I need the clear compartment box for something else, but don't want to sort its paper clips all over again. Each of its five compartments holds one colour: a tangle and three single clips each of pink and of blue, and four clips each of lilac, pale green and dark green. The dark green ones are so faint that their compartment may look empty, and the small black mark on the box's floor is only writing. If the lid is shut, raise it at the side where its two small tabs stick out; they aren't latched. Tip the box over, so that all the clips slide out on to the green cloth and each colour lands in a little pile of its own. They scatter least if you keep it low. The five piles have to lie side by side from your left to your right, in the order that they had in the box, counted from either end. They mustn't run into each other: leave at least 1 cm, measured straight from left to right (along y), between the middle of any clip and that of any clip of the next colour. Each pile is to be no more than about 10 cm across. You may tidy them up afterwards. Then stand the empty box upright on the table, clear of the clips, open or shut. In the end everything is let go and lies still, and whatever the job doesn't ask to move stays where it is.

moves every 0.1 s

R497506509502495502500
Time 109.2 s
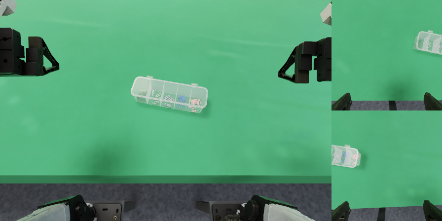C562 R569567309501589545600501496093 L432565311501586550600498502093

R495512518504490504500
R491521530506484506500
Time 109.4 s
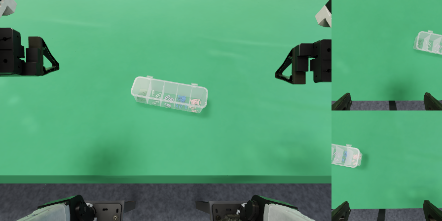C562 R568569310498589546600503500093 L432565311501586550600498502093

R489524538509480507500
R489518536509482507500
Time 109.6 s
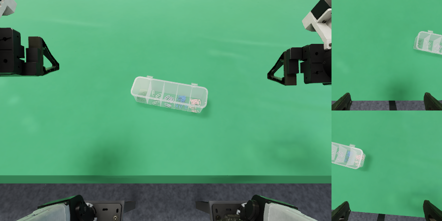C562 R567574314491588546599506508093 L432565311501586550600498502093

R488516538511480507500
R486515540513479508500
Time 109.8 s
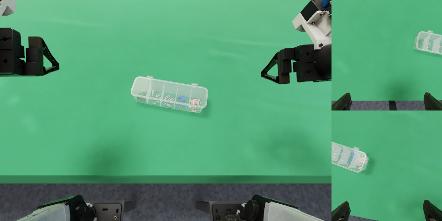C562 R565577319484586548598509516093 L432565311501586550600498502093

R487514534511481507500
R486517535511480508500
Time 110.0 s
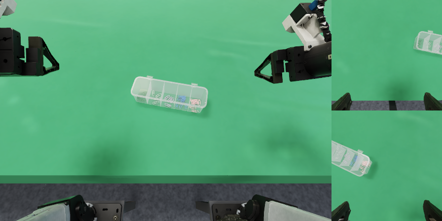C562 R564581324477584549596512524093 L432565311501586550600498502093

R485518537512478508500
R487515530511481507500
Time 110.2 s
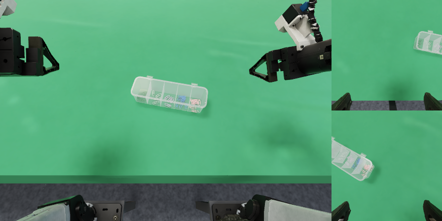C562 R562584328470581550593514533093 L432565311501586550600498502093

R485518531511480508500
R484518532513479509500
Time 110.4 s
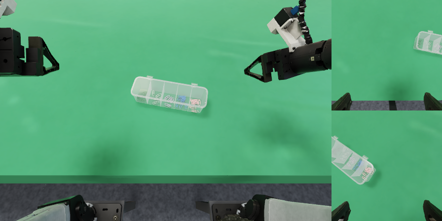C562 R561587332463579550590516541093 L432565311501586550600498502093

R486515528511481508500
R485519529511480509500
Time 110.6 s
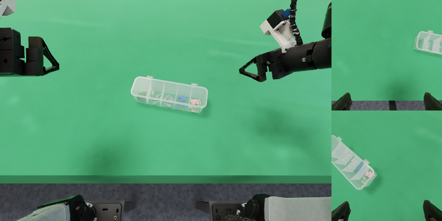C562 R559591337456576549585518549093 L432565311501586550600498502093

R484520529512478509500
R485515524511482508500
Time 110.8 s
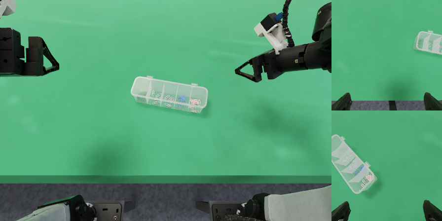C562 R557596340449572547580519557093 L432565311501586550600498502093

R484517525511480509500
R482515527513478510500
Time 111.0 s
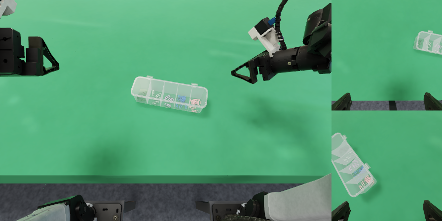C562 R556599344443569544574520564093 L432565311501586550600498502093

R484510524512481509500
R483515524512480509500
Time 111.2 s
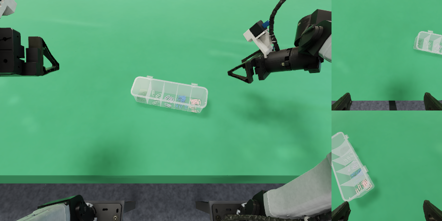C562 R555604347437566541568521570093 L432565311501586550600498502093

R481515523513479510500
R482509521512482509500
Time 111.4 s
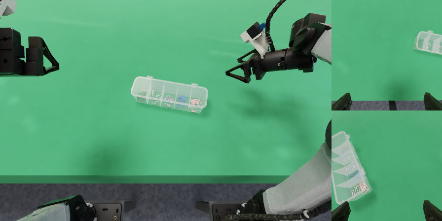C562 R554607351432562539562519576093 L432565311501586550600498502093

R478516519511480510500
R475518518511478511500
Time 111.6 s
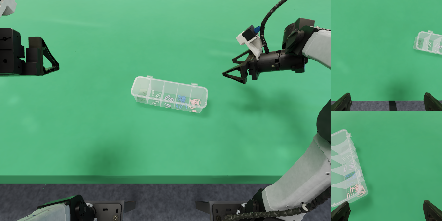C562 R552610355427559536555517582093 L432565311501586550600498502093

R477513515510481510500
R475520511508480511500
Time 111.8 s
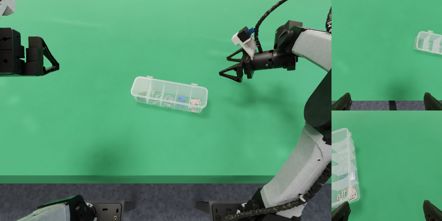C562 R550615358423555532546514587093 L432565311501586550600498502093

R472522508508478512500
R476516508507481511500
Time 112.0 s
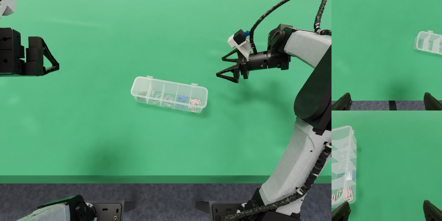C562 R547618362419551527537511592093 L432565311501586550600498502093

R472522504506481512500
R469523499504480513500
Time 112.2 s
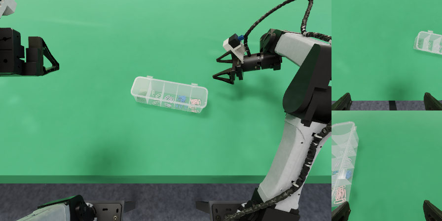C562 R545623363415548521529508595093 L432565311501586550600498502093

R472517500504483512500
R469520495503484512500
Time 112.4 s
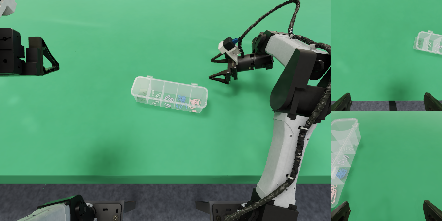C562 R541627365412545515520505598093 L432565311501586550600498502093

R469517489501485512500
R470514492501487511500
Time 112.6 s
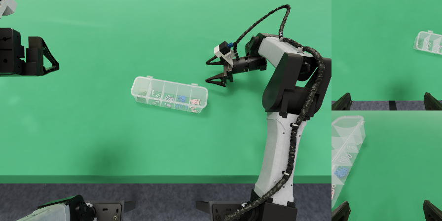C562 R538630365410543510512502599093 L432565311501586550600498502093

R473512492500489511500
R475509488497492510500
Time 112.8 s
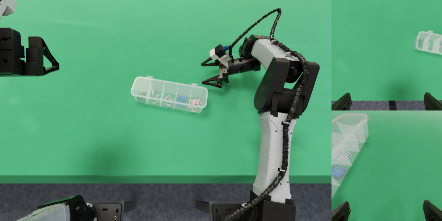C562 R534633365409540506506500600093 L432565311501586550600498502093

R479504488496495509500
R481501488496496508500
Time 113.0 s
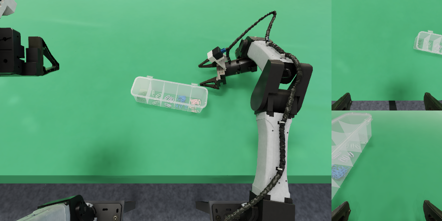C562 R532634364408539503503499600093 L432565311501586550600498502093

R483501490496497507500
R483503490495498507500
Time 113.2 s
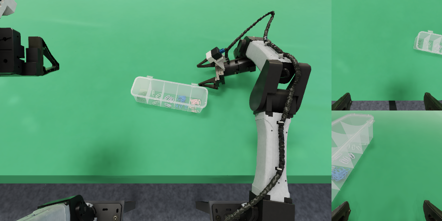C562 R531634364408538502502498600093 L432565311501586550600498502093

R483505490494498507500
R484506490494498507500
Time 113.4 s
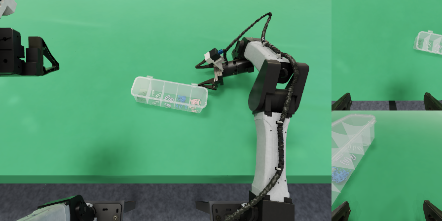C562 R529634363407538501501498600093 L432565311501586550600498502093

R485505492495499506500
R488505493495499506500
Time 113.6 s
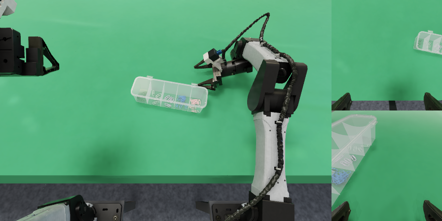C562 R528635363407537500500498600093 L432565311501586550600498502093

R490504493494500506500
R492501495495500505500
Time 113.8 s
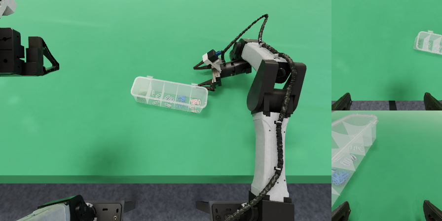C562 R528635362407537500499498600093 L432565311501586550600498502093

R493501495495500505500
R493501495495500505500
R493501495495500505500
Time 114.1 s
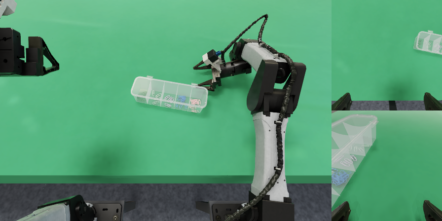C562 R528635362407536500500499600093 L432565311501586550600498502093

R493501495495500505500
R495500496496500503500
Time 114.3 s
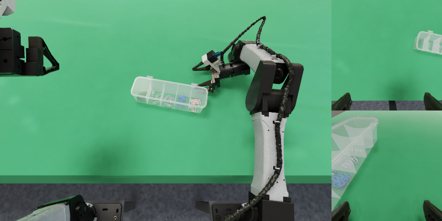C562 R526636361406534499499502600093 L432565311501586550600498502093

R497498498
R500498499
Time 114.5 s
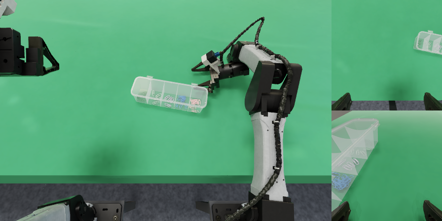C562 R526636361406533498499503600093 L432565311501586550600498502093

R501498500
hold
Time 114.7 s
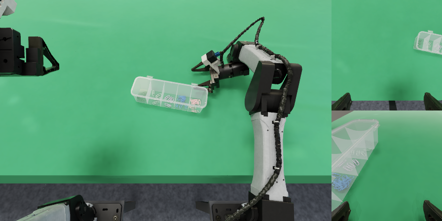C562 R526636361406533498499503600093 L432565311501586550600498502093

hold
R499498497
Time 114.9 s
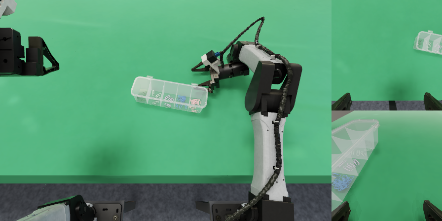C562 R526636361406533498499504600093 L432565311501586550600498502093

R497497494
R496492492
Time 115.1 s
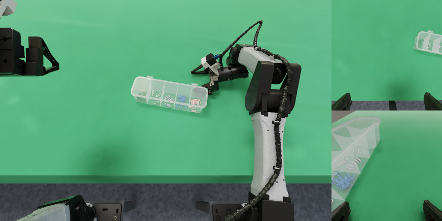C562 R526638359405532497499507600093 L432565311501586550600498502093

R494480495504500499500
R495472499505500499500
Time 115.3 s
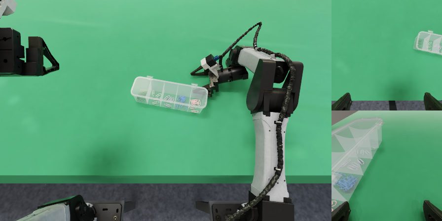C562 R525637357405532497499507600093 L432565311501586550600498502093

R497469502505500499500
R499466504504500499500
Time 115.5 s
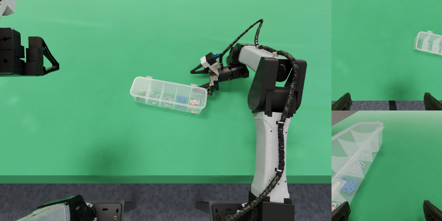C562 R524635357405532498499505600093 L432565311501586550600498502093

R499464503503500499500
R499457500
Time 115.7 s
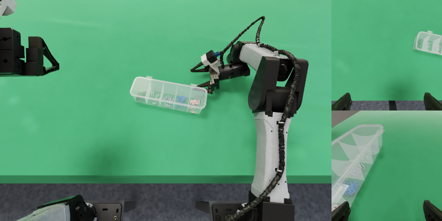C562 R524632358405532498499505600093 L432565311501586550600498502093

R499450498
R497443487
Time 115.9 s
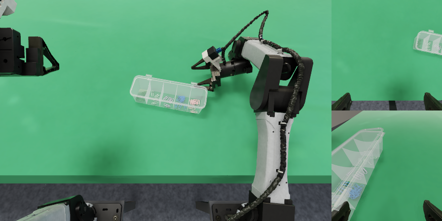C562 R524627357405532498499504600093 L432565311501586550600498502093

R495439476
R492442462
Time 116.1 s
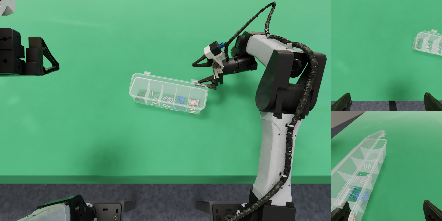C562 R524619353405532498499505600093 L432565311501586550600498502093

R490447455
R490463454
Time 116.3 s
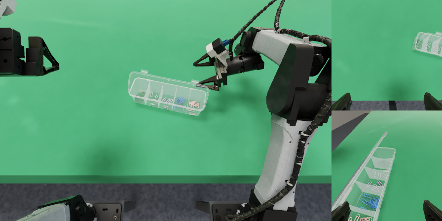C562 R522611345405532497499505600093 L432565311501586550600498502093

R490476457503500499500
R493487465503500499500
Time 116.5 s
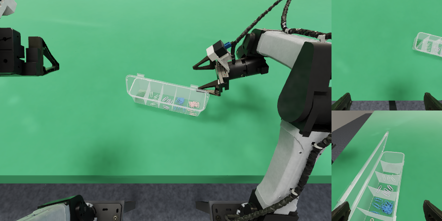C562 R521608337405532497499506600093 L432565311501586550600498502093

R493497467504501499500
R493504466505501499500
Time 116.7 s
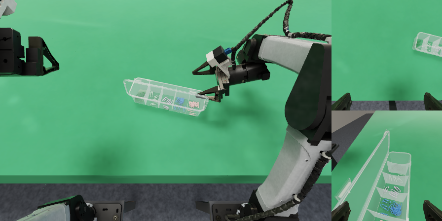C562 R520608331405532497499507600093 L432565311501586550600498502093

R493506468505501499500
R493512473506500499500
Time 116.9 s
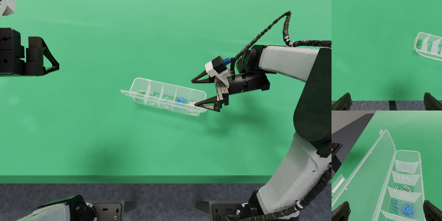C562 R519610325405532497499507600093 L432565311501586550600498502093

R494519476506500499500
R496516483506500499500
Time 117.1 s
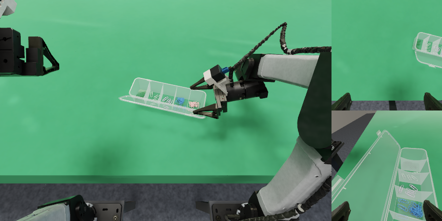C562 R518614320405532496499508600093 L432565311501586550600498502093

R512511492506504499500
R528506502507507499500
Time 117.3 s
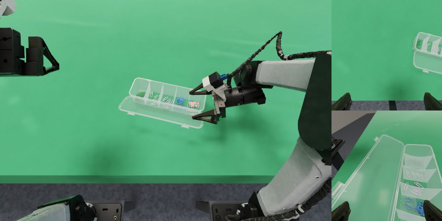C562 R519617319405532497500508600093 L432565311501586550600498502093

R529502503507507499500
R535505505506509501500
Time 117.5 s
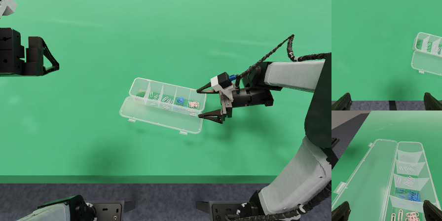C562 R525617321405532504506504600093 L432565311501586550600498502093

R534510504503510502500
R534514504502511503500
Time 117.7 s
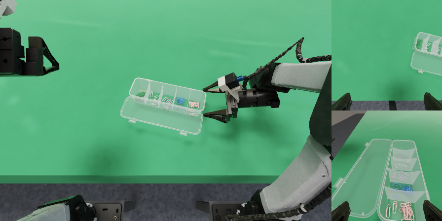C562 R530618322405531510511502599093 L432565311501586550600498502093

R533522509501513505500
R528524514502514506500
